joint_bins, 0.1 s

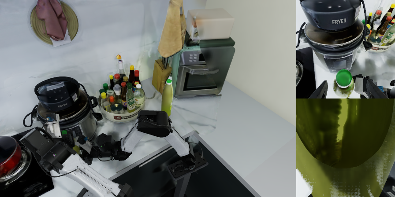R joints 65 121 59 54 3 3, 247 259 128, 46 87 -14, 88 -47 -4, 58. L joints 35 42 61 -59 44 28, 223 262 313, 85 -25 -46, -27 -96 2, 61. Camera -370 167 973, 65 -32 -68, -44 -90 0

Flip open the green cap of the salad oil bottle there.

128 128 128 128 128 128 49 124 125 122 136 125 124 147
